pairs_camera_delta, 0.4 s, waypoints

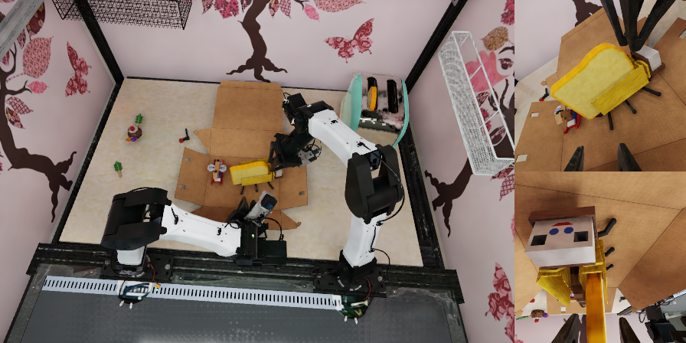R 48 -21 932, -50 52 69, 22 85 -48, 32. L -27 88 867, 1 -65 76, 81 45 37, 27. Camera 915, 2 -50 -87

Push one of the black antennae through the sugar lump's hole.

R: position x=+3 y=-7 z=-12 rotation rx=+1.2 ry=-1.0 rz=+0.5 grip=+1 | L: position x=+0 y=+0 z=+0 rotation rx=+0.0 ry=-0.1 rz=+0.0 grip=-1
